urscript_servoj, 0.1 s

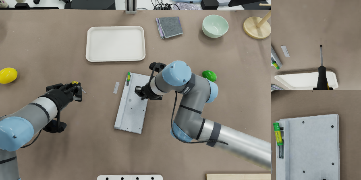R joints 30 -55 84 -60 112 87, 451 -63 25, 7 28 -96, -21 -93 -29, 0. L joints -20 -100 -114 -124 -63 120, 455 210 157, 70 -20 -68, 25 97 -4, 24. Camera 190 -15 789, 36 -1 -93, -1 -100 1
servoj([0.5284, -0.9580, 1.4628, -1.0478, 1.9465, 1.5102]) # right
rq_move(255) # right
servoj([-0.3514, -1.7484, -1.9872, -2.1689, -1.1006, 2.0978]) # left
rq_move(186) # left

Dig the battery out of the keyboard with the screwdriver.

servoj([0.5255, -0.9565, 1.4634, -1.0489, 1.9462, 1.5100]) # right
rq_move(254) # right
servoj([-0.3523, -1.5192, -2.1034, -2.2474, -1.1435, 2.1215]) # left
rq_move(255) # left
